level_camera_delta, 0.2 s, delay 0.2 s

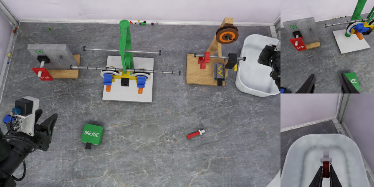R 481 712 417, 26 63 74, 94 0 -33, 9. L -264 604 147, 24 54 81, 96 0 -29, 42. Camera 817, 0 94 33, 100 0 0

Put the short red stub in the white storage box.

R497585514496496502494 L500500500500500500499
